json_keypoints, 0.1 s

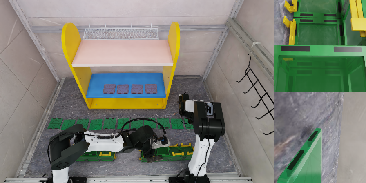R 343 -462 44, -1 -81 -58, 0 -58 81, 48. L 154 -164 76, 2 -74 -67, -100 -4 1, 93. Camera -123 -52 888, 64 0 -77, -1 -100 -1
{"right": {"points": [343.6, -364.3, 114.0, 342.8, -441.8, 16.3, 342.9, -481.6, 71.5]}, "left": {"points": [151.5, -75.0, 156.7, 97.9, -165.9, 76.4, 210.6, -161.5, 75.4]}}

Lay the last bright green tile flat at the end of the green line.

{"right": {"points": [342.7, -357.9, 120.9, 341.2, -435.0, 22.7, 341.0, -475.2, 78.3]}, "left": {"points": [153.0, -71.4, 169.3, 99.3, -162.2, 88.8, 212.4, -158.3, 88.5]}}
